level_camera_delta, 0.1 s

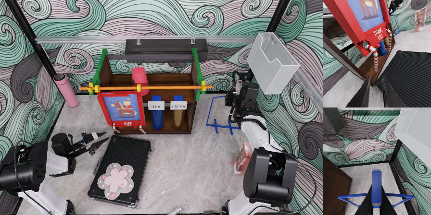R 329 615 614, 13 41 90, 99 0 -14, 12. L -272 745 465, 81 11 58, 49 41 -77, 26. Camera 880, -1 76 65, 100 1 0

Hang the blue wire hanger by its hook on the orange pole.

R484492451498511505488 L500500500500500500499
